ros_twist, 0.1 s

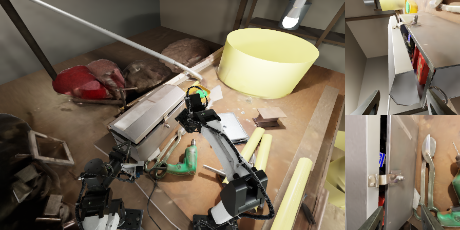R 386 -47 275, 55 33 -76, -38 -71 -59, 50. L 232 187 257, 94 -28 -17, -13 15 -98, 64. Camera -96 -25 846, 68 3 -74, 6 -100 1

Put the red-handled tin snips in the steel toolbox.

right_twist: {linear: {x: 0.000, y: 0.000, z: 0.000}, angular: {x: 0.00, y: 0.00, z: 0.00}}
right_gripper: {position: 0.050}
left_twist: {linear: {x: -0.001, y: 0.004, z: 0.002}, angular: {x: 0.00, y: 0.00, z: 0.00}}
left_gripper: {position: 0.064}
